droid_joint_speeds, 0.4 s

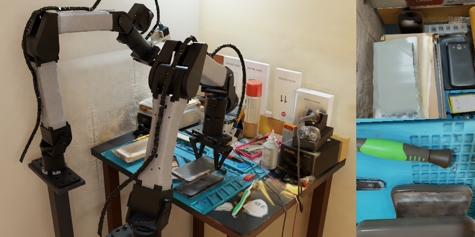R joints 21 113 86 -68 -4 19, 320 -98 58, -12 3 -99, 2 -100 -3, 74. L joints 3 87 84 -43 0 5, 421 252 253, 69 4 -72, 0 -100 -6, 85. Camera -397 -781 592, 61 70 -38, 75 -66 0

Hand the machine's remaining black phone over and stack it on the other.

[-0.01, 0.04, -0.08, 0.10, 0.02, -0.04, 0.37, 0.10, 0.20, 0.27, -0.18, 0.04, -0.03, 0.08]
